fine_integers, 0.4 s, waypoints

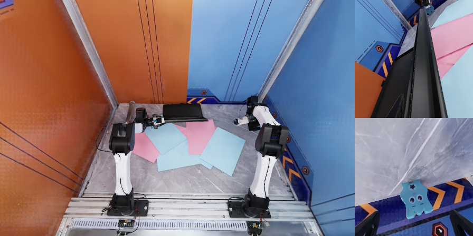R 497 -460 84, 22 -45 -87, 97 -3 26, 93. L 515 139 89, 30 -93 -19, -78 -12 -62, 28. Camera -140 54 873, 65 1 -76, 1 -100 0
49710,-46036,8428,19482,17729,-2011,9272,51517,13882,8940,12347,-17949,17190,2756

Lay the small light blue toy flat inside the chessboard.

49425,-47131,11246,18773,17493,-2108,9340,51517,13882,8921,12337,-17947,17191,2630
